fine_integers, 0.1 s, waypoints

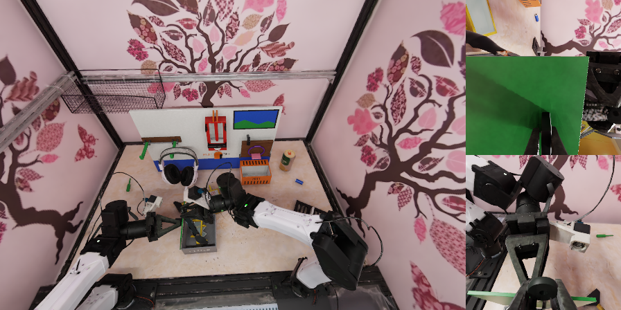R 202 88 228, -7 97 -23, 100 8 1, 24. L 186 129 172, 20 -96 -21, 1 -21 98, 8. Camera -73 -51 817, 66 -4 -75, -5 -100 1
20206,8836,22760,-13117,-14255,-10477,2435,18552,12945,17158,17747,1521,1773,795

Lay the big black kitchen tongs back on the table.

20367,9133,23245,-13023,-14148,-10875,0,18577,12979,17154,17750,1555,1822,0
